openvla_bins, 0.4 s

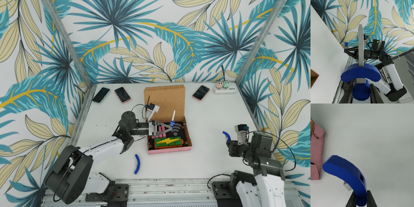R 373 199 763, -13 -9 99, 99 7 14, 13. L 61 111 690, 100 -2 0, 0 -16 -99, 23. Camera 859, -2 -62 -78

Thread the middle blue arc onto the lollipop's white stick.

66 81 118 192 65 87 16 128 128 128 128 128 128 34
